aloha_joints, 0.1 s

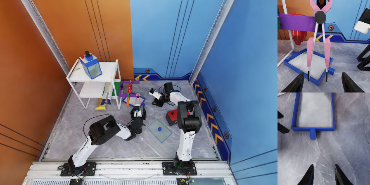R joints 4 117 82 -31 -32 -49, 458 -189 68, 32 55 -77, 86 -51 0, 35. L joints -59 134 65 66 -54 -8, 390 -64 90, 100 -7 -2, -7 -100 7, 66. Camera -125 -63 879, 64 0 -76, -1 -100 -1
[-1.022, 2.347, 1.134, 1.149, -0.944, -0.139, 0.68, 0.067, 2.046, 1.434, -0.533, -0.560, -0.855, 0.36]

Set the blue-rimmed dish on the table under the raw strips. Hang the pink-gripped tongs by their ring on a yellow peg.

[-1.058, 2.283, 1.077, 1.190, -0.999, -0.149, 0.67, 0.067, 2.046, 1.434, -0.533, -0.560, -0.855, 0.37]
